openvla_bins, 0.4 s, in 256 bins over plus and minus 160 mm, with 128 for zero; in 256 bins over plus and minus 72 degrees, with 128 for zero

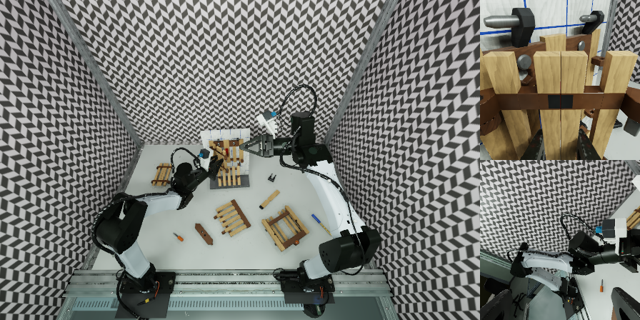R 18 -39 630, -99 3 17, 17 1 99, 83. L -92 -5 867, 64 -58 50, 77 50 -41, 25. Camera 887, -1 -63 -77

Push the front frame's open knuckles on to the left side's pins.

164 154 187 84 164 141 121 128 127 128 128 128 128 0
